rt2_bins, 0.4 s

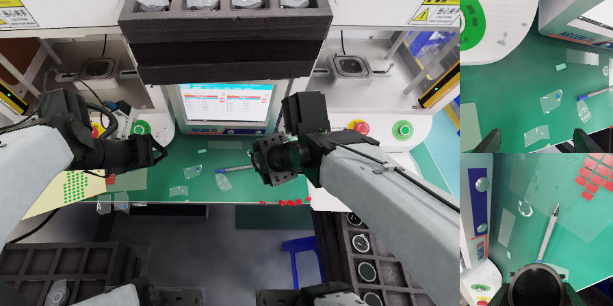R 304 -64 92, 39 35 -85, -80 -33 -51, 46. L 308 190 103, 44 -40 -81, 0 -90 44, 66. Camera 55 4 548, 51 0 -86, 1 -100 0

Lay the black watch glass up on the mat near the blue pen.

0 137 120 121 93 118 129 147 132 156 114 163 127 127 73
